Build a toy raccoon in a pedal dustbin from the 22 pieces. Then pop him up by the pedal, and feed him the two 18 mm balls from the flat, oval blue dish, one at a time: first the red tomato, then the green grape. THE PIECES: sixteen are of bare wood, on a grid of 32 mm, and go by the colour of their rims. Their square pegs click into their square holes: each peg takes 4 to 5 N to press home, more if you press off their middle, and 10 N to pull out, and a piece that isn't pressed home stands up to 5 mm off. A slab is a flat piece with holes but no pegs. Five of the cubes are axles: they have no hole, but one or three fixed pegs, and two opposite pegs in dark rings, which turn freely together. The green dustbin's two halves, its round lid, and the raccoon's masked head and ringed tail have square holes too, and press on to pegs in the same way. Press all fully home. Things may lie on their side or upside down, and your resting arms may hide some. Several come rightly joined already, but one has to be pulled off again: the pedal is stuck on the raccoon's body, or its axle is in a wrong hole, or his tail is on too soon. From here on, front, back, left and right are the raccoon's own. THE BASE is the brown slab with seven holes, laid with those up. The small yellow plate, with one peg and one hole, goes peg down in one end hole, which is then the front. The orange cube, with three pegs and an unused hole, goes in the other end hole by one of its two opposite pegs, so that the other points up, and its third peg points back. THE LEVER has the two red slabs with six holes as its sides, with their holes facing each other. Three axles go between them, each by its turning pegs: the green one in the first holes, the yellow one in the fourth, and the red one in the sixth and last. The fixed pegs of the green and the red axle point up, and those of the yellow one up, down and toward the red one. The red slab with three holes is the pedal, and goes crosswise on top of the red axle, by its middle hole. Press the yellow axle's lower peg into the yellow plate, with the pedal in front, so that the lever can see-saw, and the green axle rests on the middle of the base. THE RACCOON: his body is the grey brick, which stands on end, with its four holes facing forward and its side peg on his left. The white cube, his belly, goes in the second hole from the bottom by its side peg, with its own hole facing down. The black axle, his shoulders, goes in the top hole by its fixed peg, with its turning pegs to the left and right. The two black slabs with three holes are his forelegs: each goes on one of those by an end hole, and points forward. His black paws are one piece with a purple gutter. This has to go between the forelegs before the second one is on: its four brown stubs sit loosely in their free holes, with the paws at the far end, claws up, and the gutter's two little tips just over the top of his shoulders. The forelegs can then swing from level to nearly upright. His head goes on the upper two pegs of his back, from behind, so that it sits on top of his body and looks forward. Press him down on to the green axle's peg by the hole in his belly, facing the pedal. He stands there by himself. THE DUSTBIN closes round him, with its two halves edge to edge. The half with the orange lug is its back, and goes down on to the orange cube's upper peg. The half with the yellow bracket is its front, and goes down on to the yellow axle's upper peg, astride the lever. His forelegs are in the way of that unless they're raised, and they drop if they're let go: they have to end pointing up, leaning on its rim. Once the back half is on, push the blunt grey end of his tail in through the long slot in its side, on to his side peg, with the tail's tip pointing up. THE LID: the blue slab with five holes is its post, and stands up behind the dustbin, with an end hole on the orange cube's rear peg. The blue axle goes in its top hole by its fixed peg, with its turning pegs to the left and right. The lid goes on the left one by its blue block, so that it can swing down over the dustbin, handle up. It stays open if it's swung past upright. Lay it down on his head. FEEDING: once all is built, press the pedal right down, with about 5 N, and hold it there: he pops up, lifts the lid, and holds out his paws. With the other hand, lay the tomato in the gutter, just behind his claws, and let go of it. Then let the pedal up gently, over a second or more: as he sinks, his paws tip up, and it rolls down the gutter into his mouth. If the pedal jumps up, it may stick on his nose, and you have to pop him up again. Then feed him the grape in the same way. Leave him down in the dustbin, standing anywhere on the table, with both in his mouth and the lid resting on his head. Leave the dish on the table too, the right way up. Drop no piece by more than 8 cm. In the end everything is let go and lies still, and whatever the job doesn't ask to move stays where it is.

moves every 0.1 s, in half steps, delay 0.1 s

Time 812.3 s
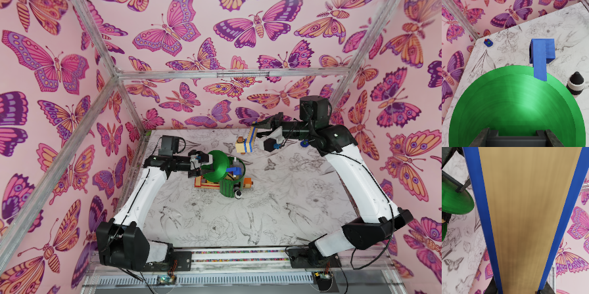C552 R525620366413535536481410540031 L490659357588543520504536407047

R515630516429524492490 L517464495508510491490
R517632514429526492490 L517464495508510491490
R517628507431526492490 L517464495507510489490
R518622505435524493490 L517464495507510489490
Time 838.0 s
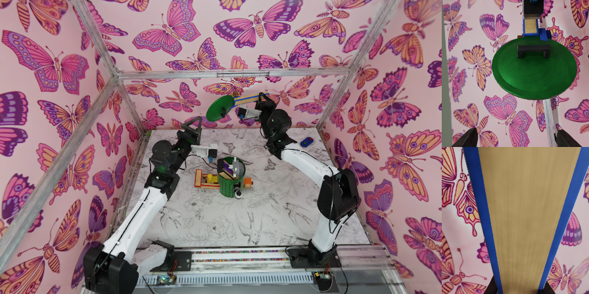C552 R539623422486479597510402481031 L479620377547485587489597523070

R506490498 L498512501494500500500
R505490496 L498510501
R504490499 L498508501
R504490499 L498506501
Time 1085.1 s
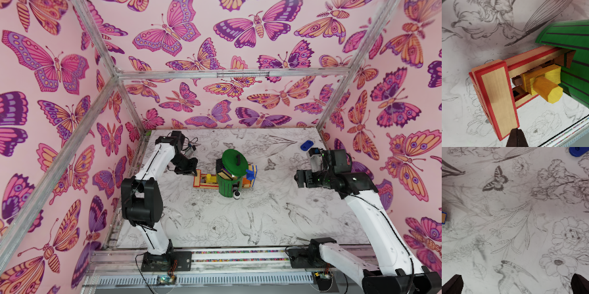C552 R586673350495583555600500510093 L468692365543590499588457481000

R501496502 L509438483537546485500
R499496502 L510444478538546486500
R499496504 L511450476538546486500
R499494504 L509452474538546486500
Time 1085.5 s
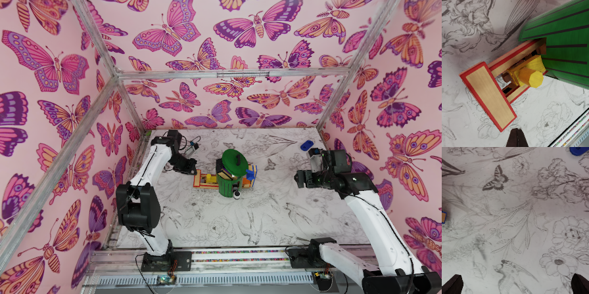C552 R586673350495583555600500510093 L469687363548588502579458456000

R499494504 L510452478540544486500
R499494504 L511452482542544485500
R499494504 L511452482542544485500
R499494504 L512450484544544487500
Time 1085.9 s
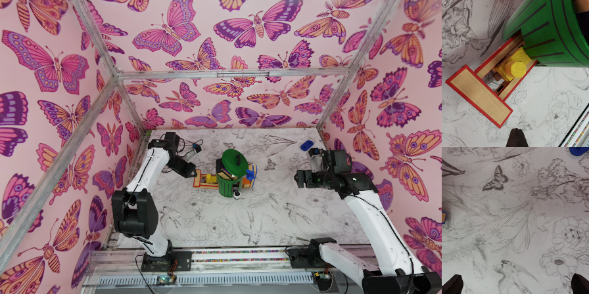C552 R586673350495583555600500510093 L469685360552585504566462435000

R499494502 L512452484544544487500
R501496502 L511452482546544486500
L511452482546544486500
L511454482546542486500
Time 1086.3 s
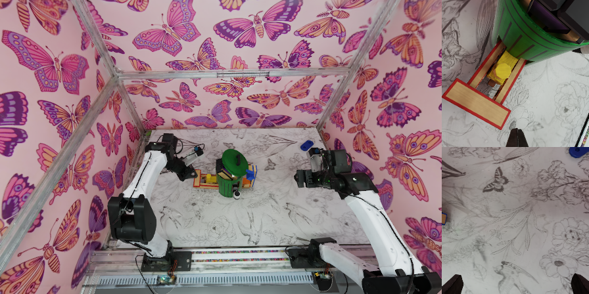C552 R586673350495583556600500510093 L470682357556583506552471419000

L513454481546542486500
L513454481546540488500
L514454483546540488500
L512454484545536488500
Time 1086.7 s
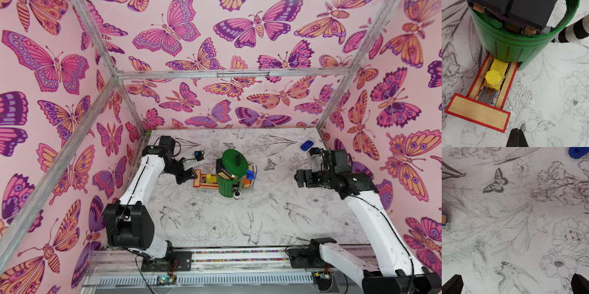C552 R586673351495582557600500509093 L471680354560580508531487406000

L512456484542534487500
L512458484540532488500
L512458484536530489500
L510460486534526489500
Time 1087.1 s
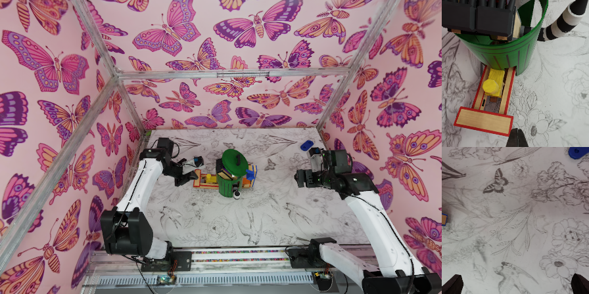C552 R586673351495582557600500509093 L472678352563577511515502401000

L509460487533522490500
L509464487528520489500
L509464487526516490500
L509464489522514489500
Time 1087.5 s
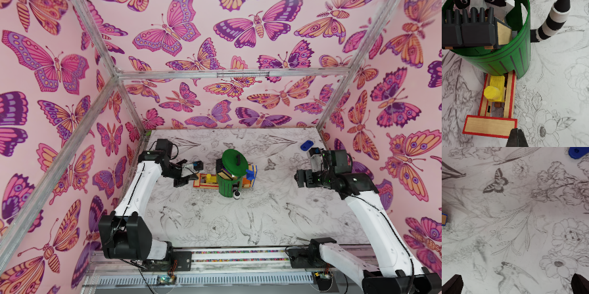C552 R586673351495582557600500509093 L472677351565575512505512401000

L507466489520512490500
L508466491516508491500
L506468492512506490500
L506470492510504491500
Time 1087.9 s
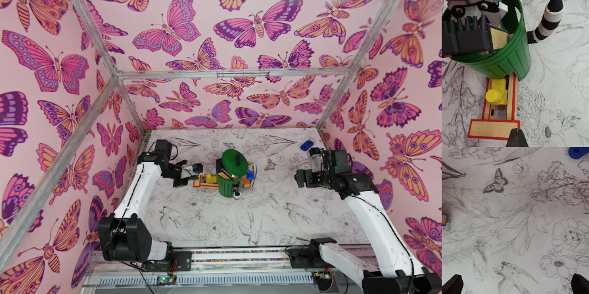C552 R586673351495582557600500509093 L472676350566574513499518402000

L506470492508502491500
L506470492508500491500
L506470492508500491500
L506470492508500491500
L506470492506500492500
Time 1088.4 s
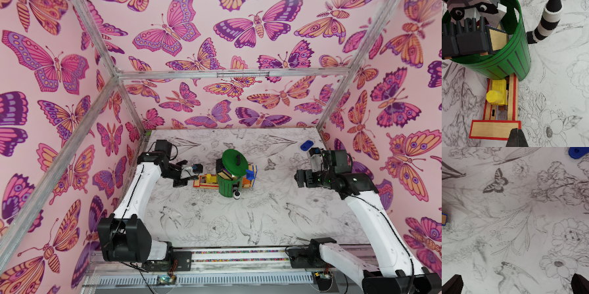C552 R586673351495582557600500509093 L472676350567573513498519402000

L506472492506500492500
L506472492506500492500
L506472492506500492500
L506472492505500490500
L506472492505500490500
L505474494506500492500
L505478494504500493500
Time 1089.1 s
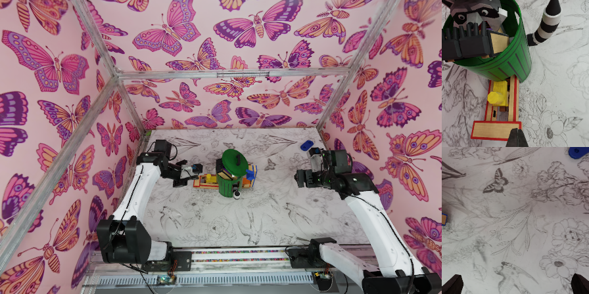C552 R586673351495582557600500509093 L473675350567573514498520402000

L505480494503500495500
L505480494503500495500
L503480495503500495500
L503480495503500495500
L503480495503500495500
L503480495503500495500
L503480495503500495500
L503482495505500494500
L503482497505500494500
L502488499
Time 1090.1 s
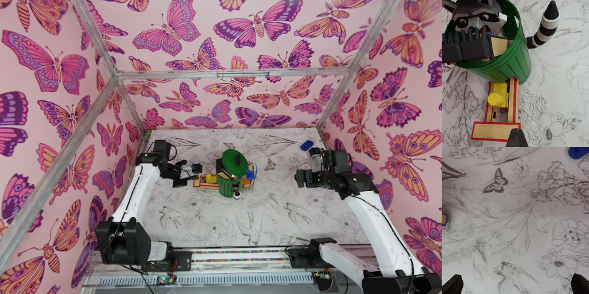C552 R586673351495582557600500509093 L473674349569571515499521402000

L502494501
hold
hold
L494500502495492504540
L490502501492482507540
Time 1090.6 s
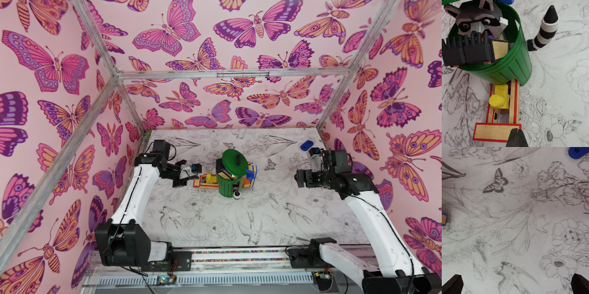C552 R586673351495582557600500509093 L473673349569570515499522402008

L482504501485470511540
L475508499481460514540
L469514501480452517540
L465520502478448517528
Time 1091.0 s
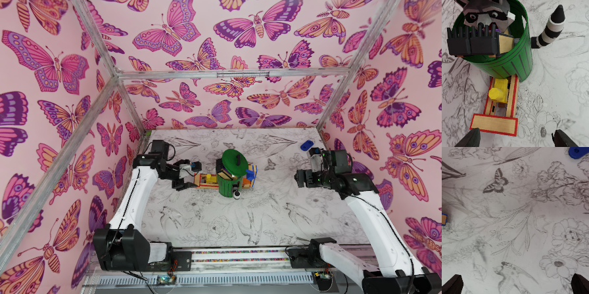C552 R586673351495582557600500509093 L471672349566573519510517402074

L462522505477444515512
L459522510477442515500
L459520510479440515500
L458516513483438513500
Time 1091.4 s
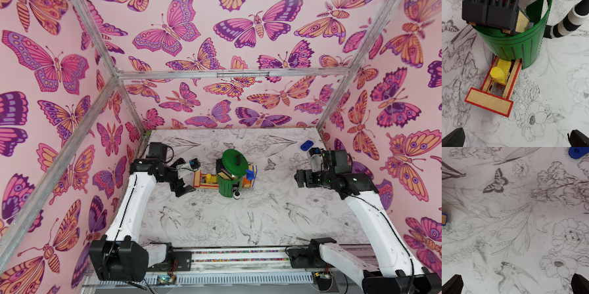C552 R586673351495582557600500509093 L467673348556579526533508406093

L457514511485438513500
L457512511488438510500
L456510513490438509500
L456510513492438509500
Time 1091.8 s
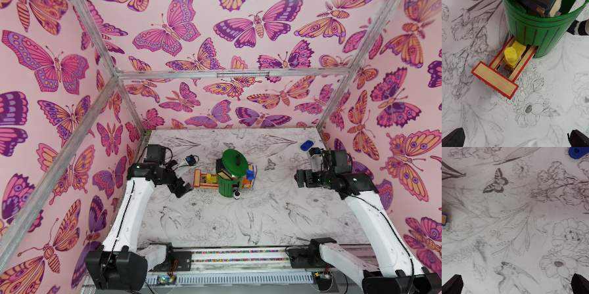C552 R586673351495582557600500509093 L462673348544583534557503418093

L457506515494436506500
L454506514495436506500
L454502514499436504500
L455500516501438504500
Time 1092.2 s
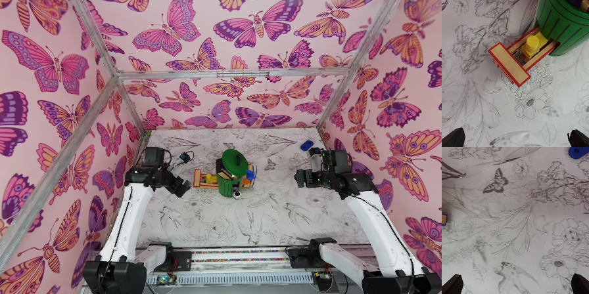C552 R586673351495582557600500509093 L456673348533585541578500437093

L457498515503440503500
L459498517505442503500
L461498516505448503500
L463496515507452502500
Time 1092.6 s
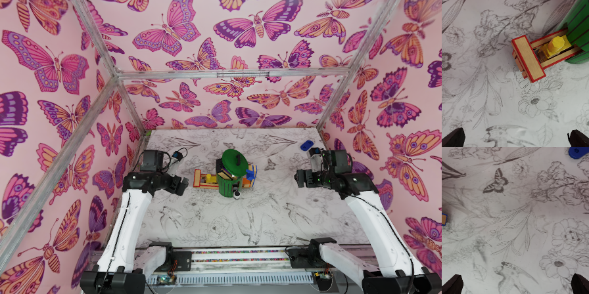C552 R586673351495582557600500509093 L452673347522586547591499459093

L470498518507464502500
L474498516507466502500
L473496514507468502500
L473496514507468504500
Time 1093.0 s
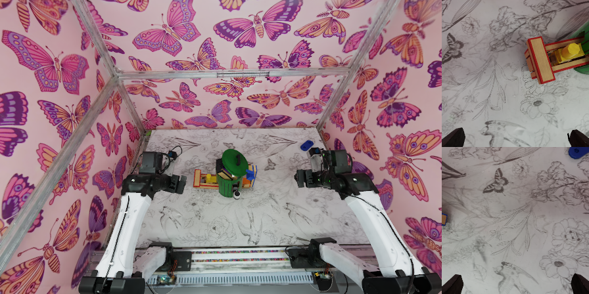C552 R586673351495582557600500509093 L449672347516585550596498472093

L475496514509470503500
L477496513509472503500
L477496515507476504500
L482496516507482504500
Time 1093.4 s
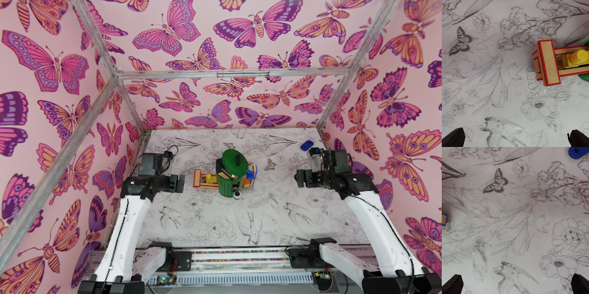C552 R586673351495582557600500509093 L447672347511585552599497485093

L484498517508486506500
L486498517508490506500
L488498516508492506500
L488498516506492506500
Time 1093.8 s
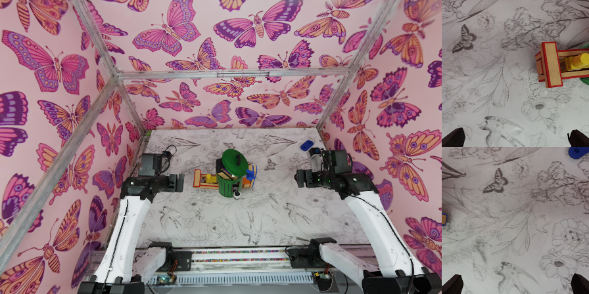C552 R586673351495582557600500509093 L446672347509584553599496488093

L488498516506492506500
L488498516506492506500
L490498516506492506500
L490498516506492506500
L492498515506494506500
L491500513506496505500
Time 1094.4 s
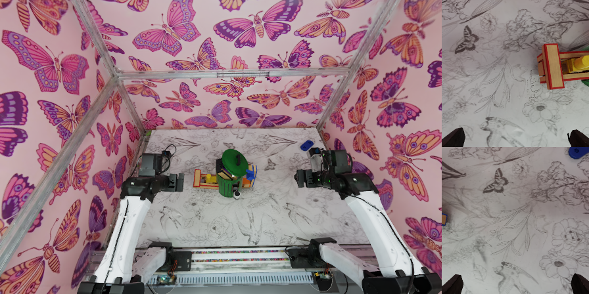C552 R586673351495582557600500509093 L446671348508584554599497490093

L493500512506496505500
L493500511504496505500
L493500511504496505500
L493500511504496505500
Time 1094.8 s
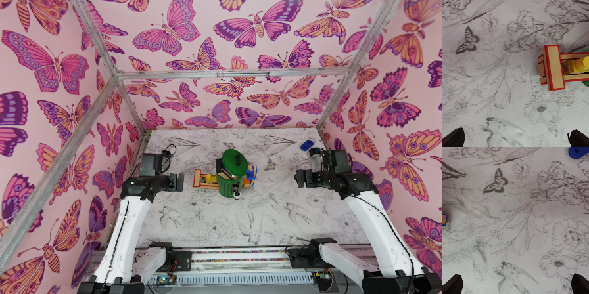C552 R586673351495582557600500509093 L445671348507584554599498490093

L493500511503496503500
L495500510503496503500
L495500510503496503500
L495500510503496503500
L495500510503496503500
L495500510503496503500
L495500510
L496502507
L497502505
hold
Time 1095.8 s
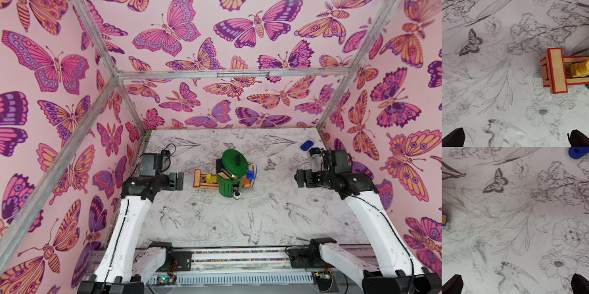C552 R586673351495582557600500509093 L445671349506583555600499491093

hold
hold
hold
hold
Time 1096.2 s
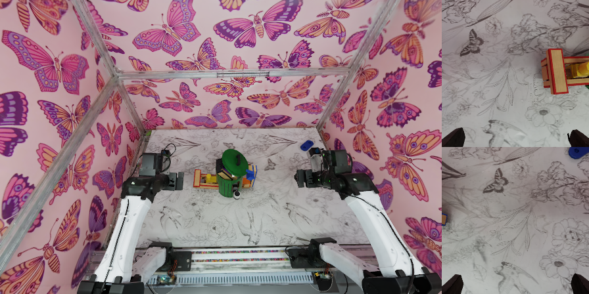C552 R586673351495582557600500509093 L445671349505583556600499492093

hold
hold
hold
hold
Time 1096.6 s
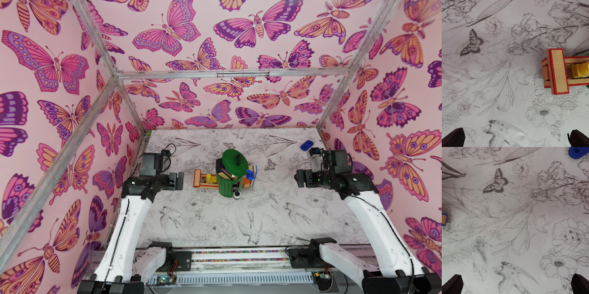C552 R586673351495582557600500509093 L445671349505583555600499492093

hold
hold
hold
hold
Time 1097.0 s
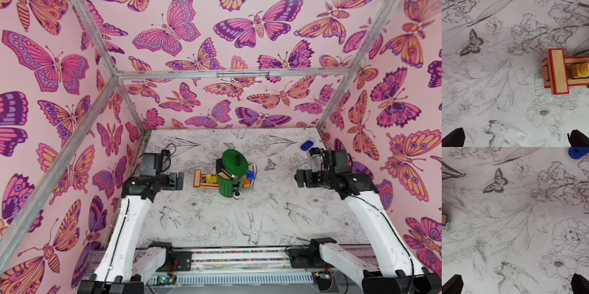C552 R586673351495582557600500509093 L445671349505583556600499492093

hold
hold
hold
hold
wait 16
done
